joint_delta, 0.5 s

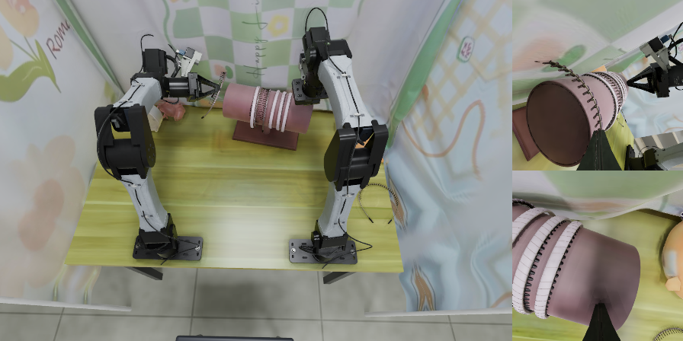R joints 9 108 110 -76 1 0, 405 -169 210, 27 3 -96, 16 -99 1, 0. L joints 5 111 85 -28 74 -5, 444 103 218, 24 -94 -23, -47 -32 82, 1. Camera -185 -21 885, 46 0 -89, 2 -100 2

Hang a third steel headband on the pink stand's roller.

R507527479503494504500 L460483439649533426499
